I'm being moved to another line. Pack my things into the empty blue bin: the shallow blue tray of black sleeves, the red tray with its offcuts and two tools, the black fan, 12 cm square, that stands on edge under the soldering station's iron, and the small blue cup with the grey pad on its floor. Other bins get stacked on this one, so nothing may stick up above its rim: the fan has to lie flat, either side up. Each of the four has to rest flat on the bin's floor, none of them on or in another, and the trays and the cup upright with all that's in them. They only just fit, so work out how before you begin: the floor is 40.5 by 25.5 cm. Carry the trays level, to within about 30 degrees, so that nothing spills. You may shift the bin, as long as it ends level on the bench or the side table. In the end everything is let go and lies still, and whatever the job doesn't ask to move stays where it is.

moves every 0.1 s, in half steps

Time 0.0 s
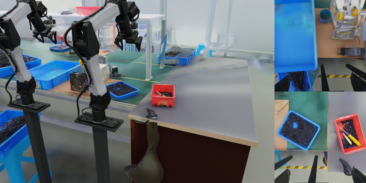C523 R493561539519588543593498463092 L365562592521587544591498459092

R511512494501510502460 L506510501502514499483
R520522486501520504460 L513520503500526497483
R540542473502538506473 L522534505503548495492
R556548461506554508491 L528540506507564489500
R566560448508570509500 L535546502508578488500
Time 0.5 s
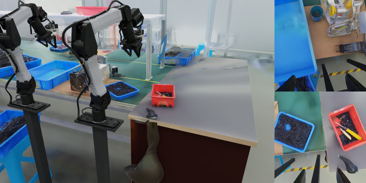C523 R499570536523589539584501446044 L367570593532587537581495442076

R571568444506578511500 L543544501510586487500
R572574443507582512500 L548544505511590485500
R575574443507584512500 L548548507511592485500
R574576442507586512500 L545548507512592483500
R574578442506586511500 L542546504513590481500
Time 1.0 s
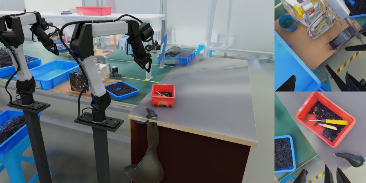C523 R514586525534590527547509412044 L374581594552584514540491409076

R573586447506586513500 L541546500513590481500
R570594450504586515500 L541544500515588480500
R564592458506580513500 L541542500515588480500
R559590462505574512500 L541538500516588479500
R545574473502554506500 L545534502521586478500
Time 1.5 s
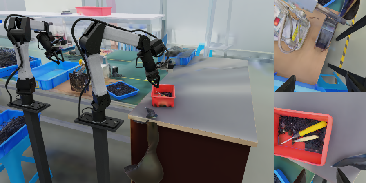C523 R527605518535593512501513401044 L379595592558579482487487402076

R532564482501534504500 L551532505524582475500
R518536488500520500500 L548528502522558479500
R511518488500512500500 L547526500517536483500
R507506489499510498500 L534512500513518487500
R508504491499508498500 L522506495504508492500
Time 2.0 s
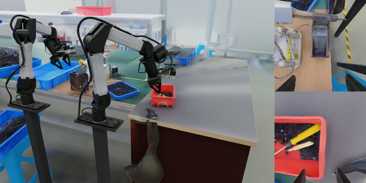C523 R530611518535593510492513401044 L385601591557577471458497409076

R508504491499508498500 L514498499502504493500
R506504492499506498500 L512496498502502493500
R506504492 L512496498502502493500
R503504495 L512496498502502493500
R502502496 L510494500501502494500
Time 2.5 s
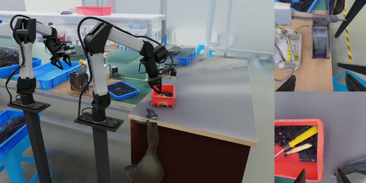C523 R530611517536593508489513401044 L386602591558576471457498410076

L507494499
L504496502
hold
hold
hold
R508520504 L513514494
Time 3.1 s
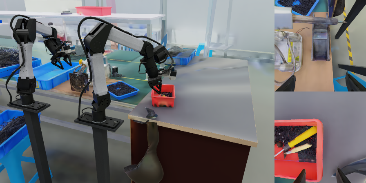C523 R531612517536593508489513401044 L387601591559576471456499410076

R518540506 L528530487
R518554503500502503500 L539548475
R514556501 L541552469493496501500
R513544503 L536542471493494501500
R511538504 L529532476494492502500
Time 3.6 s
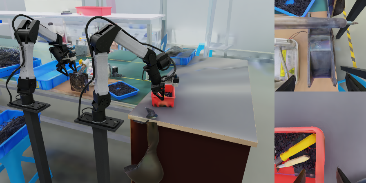C523 R535622517537593508487513402044 L396612588558575469453500412076

R504522502 L523522481496492501500
R498512501 L520518483496492501500
L511508488496492501500
L502498493497492503500
R500500503500498500460 L499494496498494501500
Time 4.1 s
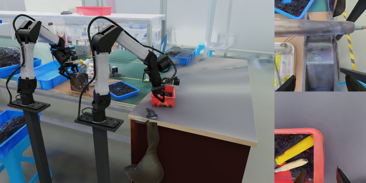C523 R535624517536593507487513402032 L399616586558575469454498411076

R500500503500498500460 L499494498
R500500503500498500480 L497494497
R500500503500498500488 L497494497
R500500503500498500488 L499494498
R500500503500498500488
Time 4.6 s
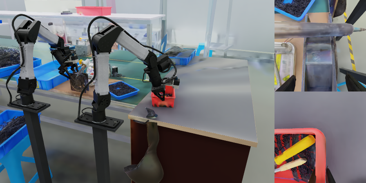C523 R536624517536593508487513402012 L399616585558575470455498411076

hold
hold
hold
hold
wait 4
L500500500500500500460
